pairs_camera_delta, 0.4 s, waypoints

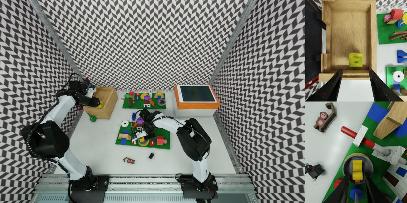R -54 254 765, -34 72 61, -39 -70 60, 32. L -415 11 807, 7 17 98, 99 8 -9, 58. Camera 795, -1 -64 -77

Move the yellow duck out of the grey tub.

R: position x=+0 y=+0 z=+0 rotation rx=+0.1 ry=+0.1 rz=+0.0 grip=-22 | L: position x=+0 y=+0 z=+0 grip=+1
